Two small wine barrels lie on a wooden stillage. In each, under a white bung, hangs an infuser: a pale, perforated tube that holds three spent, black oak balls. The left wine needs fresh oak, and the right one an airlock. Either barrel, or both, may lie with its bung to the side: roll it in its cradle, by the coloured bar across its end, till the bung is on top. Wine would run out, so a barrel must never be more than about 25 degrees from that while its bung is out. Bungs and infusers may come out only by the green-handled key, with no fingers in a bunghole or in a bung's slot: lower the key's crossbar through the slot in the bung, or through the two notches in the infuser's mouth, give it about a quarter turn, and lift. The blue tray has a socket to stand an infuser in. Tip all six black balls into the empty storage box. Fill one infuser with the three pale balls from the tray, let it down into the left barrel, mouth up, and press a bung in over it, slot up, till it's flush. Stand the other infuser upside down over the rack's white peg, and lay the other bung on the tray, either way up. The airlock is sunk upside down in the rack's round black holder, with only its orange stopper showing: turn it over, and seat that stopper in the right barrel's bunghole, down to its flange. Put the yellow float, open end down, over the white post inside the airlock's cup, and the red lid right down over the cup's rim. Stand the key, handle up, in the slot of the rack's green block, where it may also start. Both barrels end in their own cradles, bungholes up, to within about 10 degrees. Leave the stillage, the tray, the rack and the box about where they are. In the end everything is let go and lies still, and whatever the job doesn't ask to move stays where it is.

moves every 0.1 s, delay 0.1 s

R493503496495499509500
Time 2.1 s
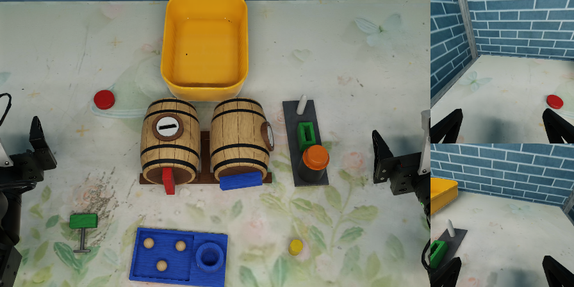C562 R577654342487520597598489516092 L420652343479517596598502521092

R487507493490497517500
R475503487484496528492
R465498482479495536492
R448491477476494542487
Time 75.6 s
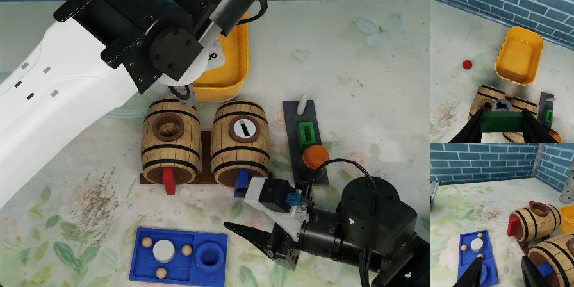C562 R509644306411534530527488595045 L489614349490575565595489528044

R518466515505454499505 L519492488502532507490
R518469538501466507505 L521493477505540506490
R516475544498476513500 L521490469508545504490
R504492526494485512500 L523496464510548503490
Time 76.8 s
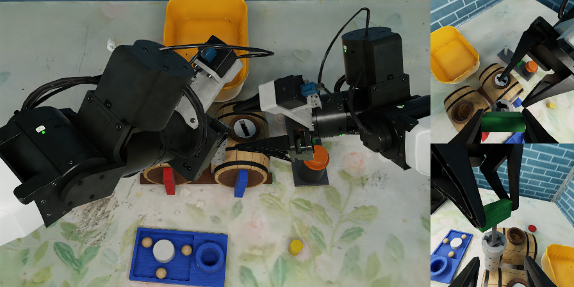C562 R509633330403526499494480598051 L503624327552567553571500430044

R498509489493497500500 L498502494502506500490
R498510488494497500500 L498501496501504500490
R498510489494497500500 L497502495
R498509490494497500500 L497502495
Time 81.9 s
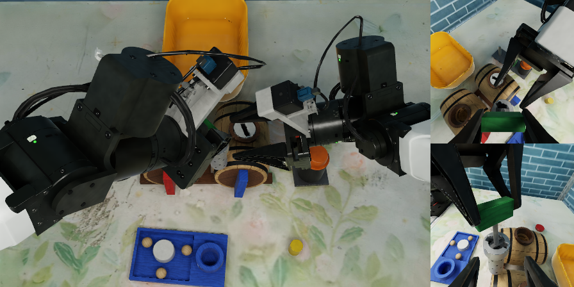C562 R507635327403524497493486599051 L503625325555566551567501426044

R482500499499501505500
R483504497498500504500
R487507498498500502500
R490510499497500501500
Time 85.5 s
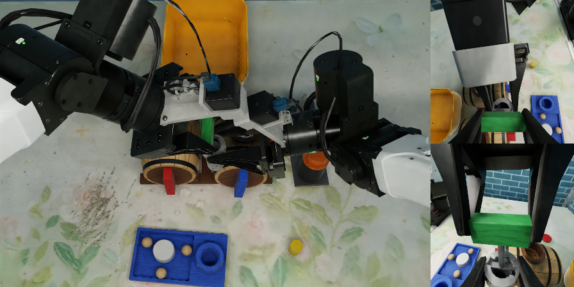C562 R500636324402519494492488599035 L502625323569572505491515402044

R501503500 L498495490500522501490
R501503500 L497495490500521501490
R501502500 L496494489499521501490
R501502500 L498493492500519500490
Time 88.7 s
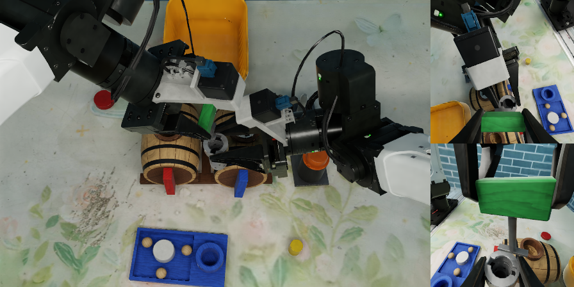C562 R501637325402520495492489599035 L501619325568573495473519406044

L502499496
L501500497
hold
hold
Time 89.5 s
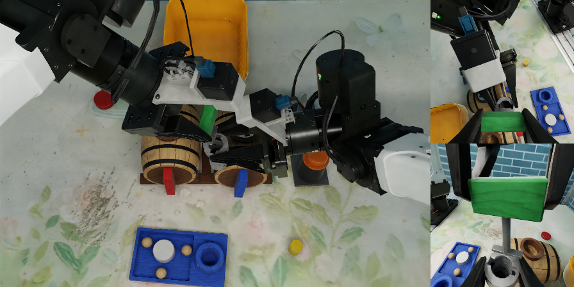C562 R501637325402520495492489599035 L502619324569572494473518405044

R503501498500499499490 L500495500
R507502496499498499490 L500491500
R511497503496502499490 L498484498
R514491510493507500490 L497477497501501500490
R511487521484516499490 L490481497501502500490
R506484528475522498490 L483488497501503500490
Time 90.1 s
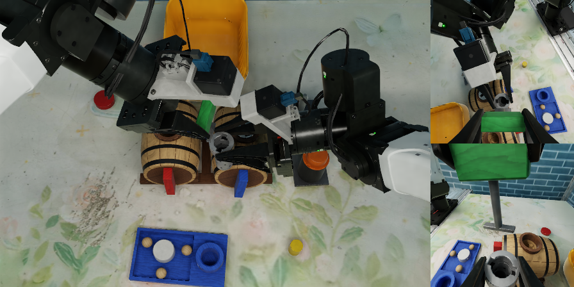C562 R504637327402520498497497600035 L501613322569572494472519406044

R500486538464532496490 L468501500501503500490
R497488547455539494490 L454507504502502499490
R494490555449544493490 L439512507503500497490
R491494557446546492490 L431515509503498496490
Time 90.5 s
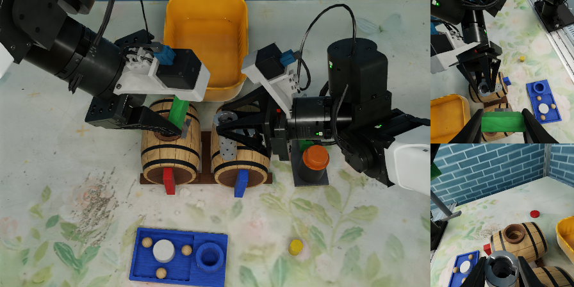C562 R503635339406529519528534590035 L488614324570571495475518405044

R491508557443548491490 L428516514504495495490
R492525556440549490490 L428516517504494495490
R494541551440548489490 L438515515504494495490
R495546547443547488490 L447514513504494495490
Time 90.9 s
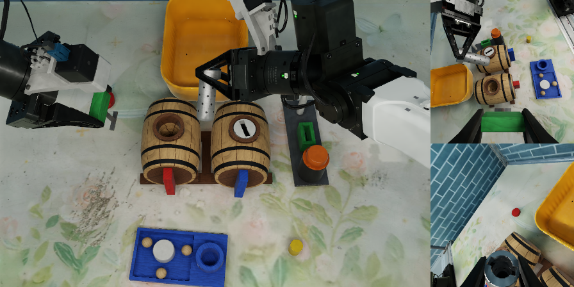C562 R498632355418545535557565551035 L465619330572569505487521403044

R493542542452541491490 L465512509502496496490
R491537539459537495490 L477510507500498497490
R493533528463530501490 L489506504
R493528520465525506490 L496507502
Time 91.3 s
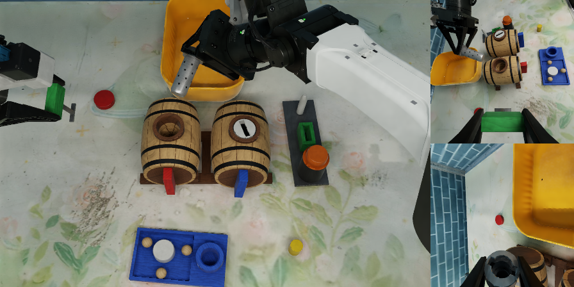C562 R492642370433565537568573495035 L452621333573566513495525403044

R498520514465520512490 L499507501497501499490
R501510513466517517490 L499507502497501499490
R505502513467515522490 L499508502496501499490
R508498515468513524490 L499508502496501499490
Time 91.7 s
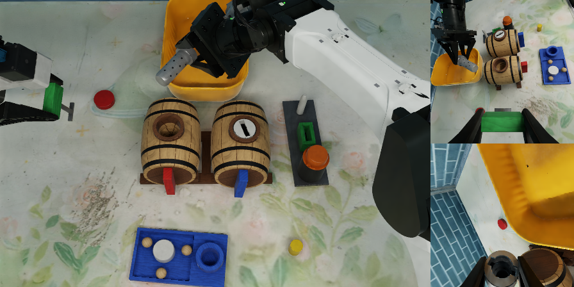C562 R490649375432567528554573459035 L452621333574566513494526404044

R508498515470511525490 L499506501497500499490
R505498514472509525490 L499503501
R504502511477507520490
R504503511483505516490
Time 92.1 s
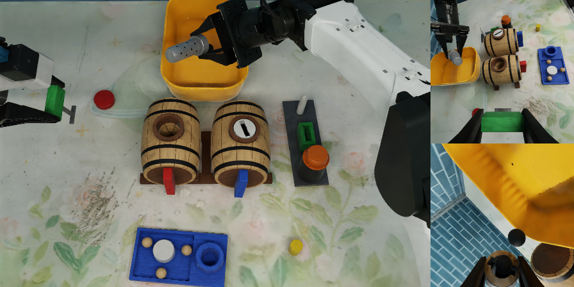C562 R495650380421558521530566431035 L452623334574566511494523403044

R503502508490503511490
R502501506495501507490
R500500504498500504490
R499502502
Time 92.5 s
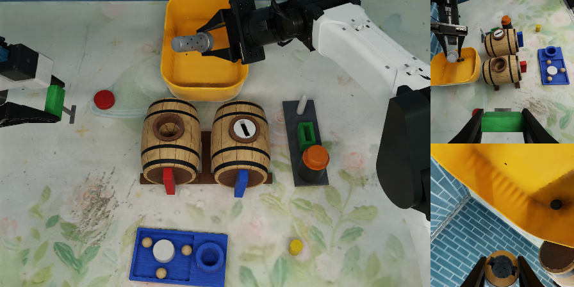C562 R496651382416552518520560423035 L452623334574566511494523403044

R499504502
R500504503
R500504503
R500504503
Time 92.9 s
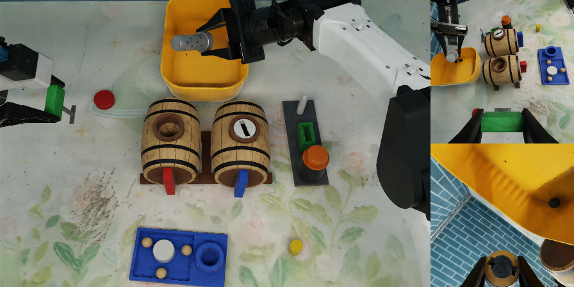C562 R496650382416551517520559422035 L452623334574566511494523403044

R500503503
R500500503
R500496503
R500495502
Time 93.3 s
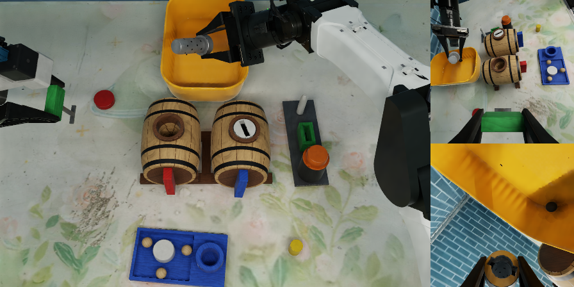C562 R496652382416551517520559421035 L452623334574566511494523403044

R500497501
hold
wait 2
R504504500507499493490 L507499501497500496490
R507507501513498486490 L514498503495500491490
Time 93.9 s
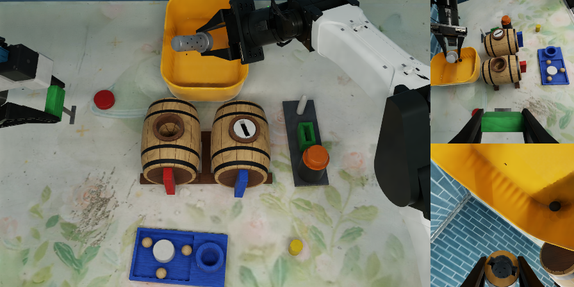C562 R496651383415550517520560422035 L452623334575566511494523403044

R505501502522496479490 L523503506491501488490
R502492502528495474490 L529510509488502486490
R495476499532493475490 L532517511487503488490
R486464493533490477490 L530519512488504490490
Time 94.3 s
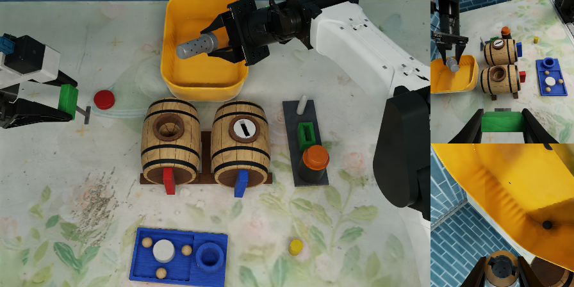C562 R497654385425561525536570439035 L458625335582557504495514401044

R482452486535486485490 L521514510492503493490
R482440485538483493490 L513509508496502496490
R490438476543478499490 L507503506
R494441468547473502490 L505499505
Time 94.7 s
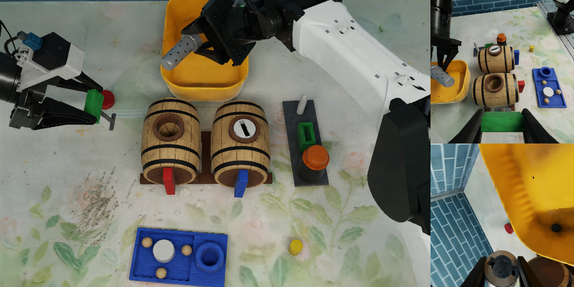C562 R491646380427562530552578465035 L463629337584554498493508401044

R499452447550468503490 L505500504
R500456431552464504490 L505500504
R500462416554463505490 L505500504
R498462411556463507490 L504500503
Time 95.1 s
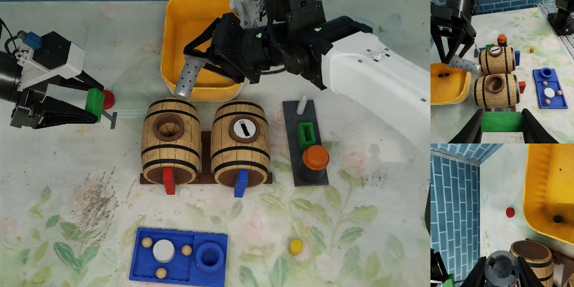C562 R494640363419551528556582512035 L463628337585553498493508401044

R497467410559464510490 L502500503
R499473411561465511490 L500500503
R500482412563467513490
R501487413566468515490
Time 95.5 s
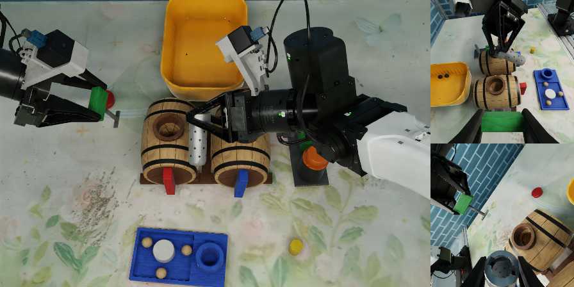C562 R495637330407533515533561572035 L464629338585553498493508401044

R502500416563471517490
R503509420559473517490
R503519435547478515490
R503523448537482513490
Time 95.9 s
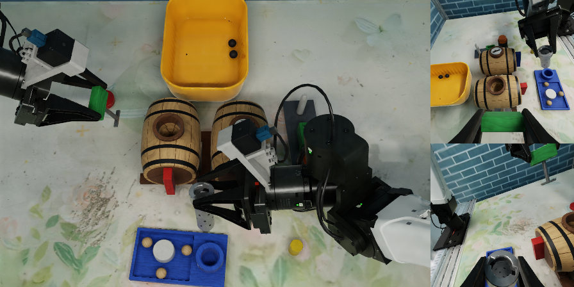C562 R496644307402521501506525597035 L464629338585553498493508401044

R502521468524489509490
R503519478514493505490
R502505487509497504490
R501499491506498503490
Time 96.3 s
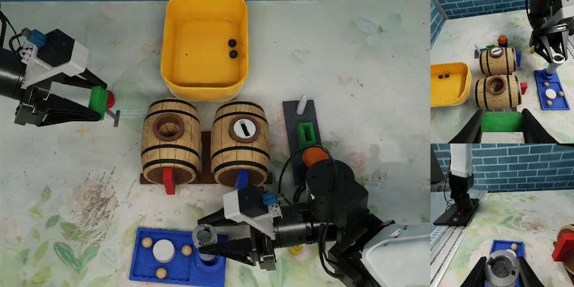C562 R497653297402516492493504600035 L464629338585553498493508401044

R501499492503499501490
R501502492
R502503492
R502503493
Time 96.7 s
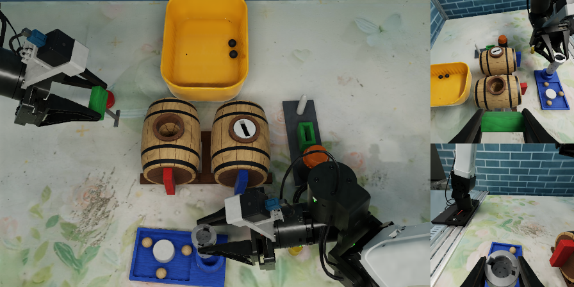C562 R496652297401514492491499600035 L464629338585553498493508401044

R502502495
R501500497
R500498499
R500497500
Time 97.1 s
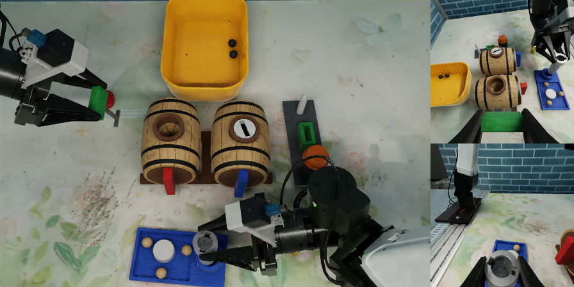C562 R497653295402515491490500600035 L464629338585553498493508401044

R500497502
R500498502
hold
hold
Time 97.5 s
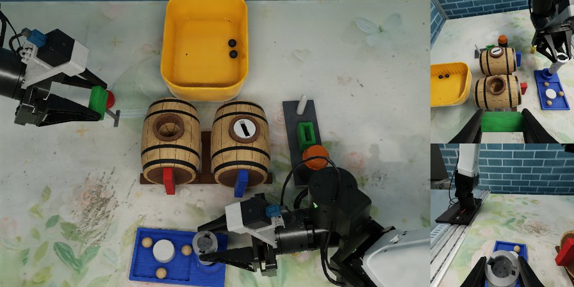C562 R497653295401515491491499600035 L464629338585553498493508401044

hold
hold
hold
R501499500501499502490
R502497500502499503490
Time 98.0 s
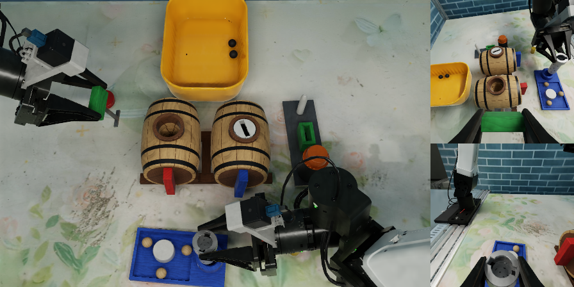C562 R497653295401514491491499600035 L464629338585553498493508401044

R504500501502499503490
R505506501
R505510500
R504512500
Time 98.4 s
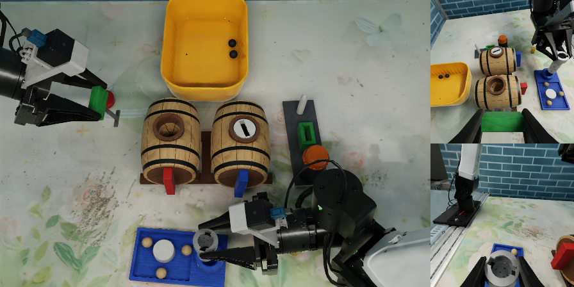C562 R497652295401512492491495600035 L464629338585553498493508401044

R502511499498499499490
R502510498
R502509498
R502508499
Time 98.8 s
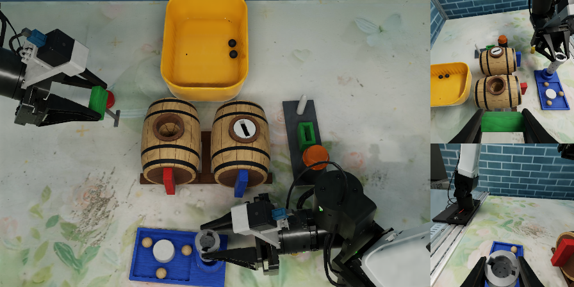C562 R498653295401511492491495600035 L464629338585553498493508401044

R501507499
R501507499497499498490
R501506499
R501504499
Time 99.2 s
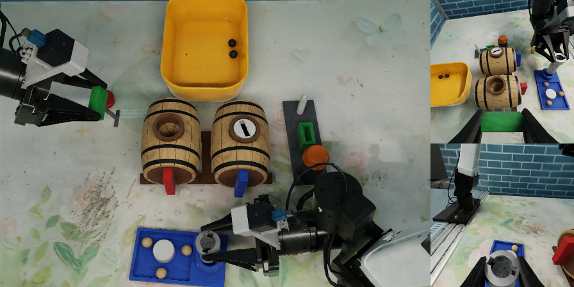C562 R498654295401512492491496600035 L464629338585553498493508401044

R501504500
R500503500
R500502500
hold
